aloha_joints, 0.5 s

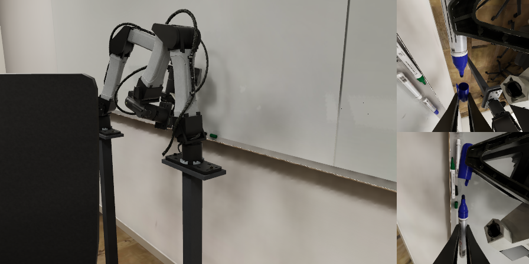R joints 92 95 39 -19 71 -16, 151 -44 88, 94 11 -32, 32 5 95, 13. L joints -55 109 87 -80 4 38, 165 53 95, -18 13 -98, -98 4 18, 17. Camera -624 -1083 330, 63 75 -22, 77 -64 0
[-0.960, 1.901, 1.516, -1.393, 0.072, 0.668, 0.18, 1.601, 1.654, 0.680, -0.338, 1.233, -0.285, 0.14]

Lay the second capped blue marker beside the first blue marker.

[-0.962, 1.876, 1.528, -1.391, 0.072, 0.665, 0.00, 1.600, 1.672, 0.732, -0.332, 1.229, -0.284, 0.00]
